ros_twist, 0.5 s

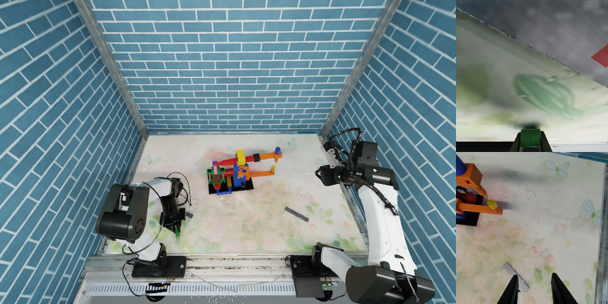R 275 -322 259, 60 14 -79, 23 -97 0, 30. L 139 263 18, -40 -8 -91, 20 -98 0, 15. Camera -123 35 861, 64 0 -77, 0 -100 -1

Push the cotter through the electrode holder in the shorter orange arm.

right_twist: {linear: {x: 0.000, y: 0.000, z: 0.000}, angular: {x: 0.00, y: 0.00, z: 0.00}}
right_gripper: {position: 0.030}
left_twist: {linear: {x: 0.009, y: 0.004, z: 0.054}, angular: {x: 0.10, y: -0.03, z: -0.07}}
left_gripper: {position: 0.000}
